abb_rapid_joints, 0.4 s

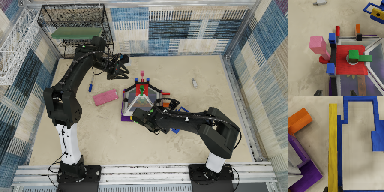R joints 58 102 65 -58 36 100, 238 -110 79, 46 -37 -81, -64 -77 -1, 8. L joints -13 121 118 -69 48 74, 426 82 220, 2 -77 -63, -100 3 -8, 27. Camera -102 -11 898, 51 1 -86, -1 -100 -2
T_ROB_R: MoveAbsJ [58.2,102.1,65.4,-58.0,36.5,99.9], vmax, fine, tool0;
T_ROB_R: g_MoveTo 7.8;
T_ROB_L: MoveAbsJ [-12.6,121.3,118.1,-69.2,48.3,74.0], vmax, fine, tool0;
T_ROB_L: g_MoveTo 27.1;

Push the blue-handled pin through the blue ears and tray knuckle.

T_ROB_R: MoveAbsJ [54.6,92.5,71.6,-61.6,27.8,72.1], vmax, fine, tool0;
T_ROB_R: g_MoveTo 0.0;
T_ROB_L: g_MoveTo 26.0;
